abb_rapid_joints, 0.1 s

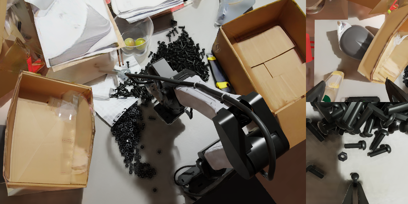R joints 0 81 36 -42 -1 -8, 205 -226 14, 6 2 -100, 15 -99 -1, 5. L joints 13 77 97 -86 7 12, 269 274 304, 43 -2 -90, -1 -100 2, 92. Camera -14 -18 932, 29 -19 -94, -55 -84 0
T_ROB_R: MoveAbsJ [0.0,80.5,35.6,-42.1,-0.6,-8.4], vmax, fine, tool0;
T_ROB_R: g_MoveTo 5.5;
T_ROB_L: MoveAbsJ [13.0,77.4,97.4,-85.6,7.2,12.4], vmax, fine, tool0;
T_ROB_L: g_MoveTo 91.8;

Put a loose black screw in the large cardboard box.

T_ROB_R: MoveAbsJ [0.0,80.8,35.7,-41.5,-0.6,-8.4], vmax, fine, tool0;
T_ROB_R: g_MoveTo 0.0;
